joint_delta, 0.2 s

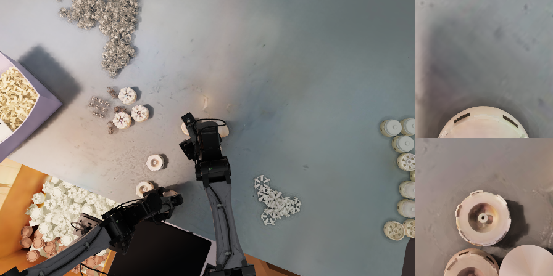R joints 30 125 105 -39 -11 -19, 455 56 91, 33 43 -84, 79 -61 -1, 80. L joints -37 73 26 -12 9 12, 207 67 17, 30 -42 -86, -79 -62 3, 61. Camera 383 -11 897, 9 4 -99, 36 -93 0

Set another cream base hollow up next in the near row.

R500500500500500500499 L502491494511493495493
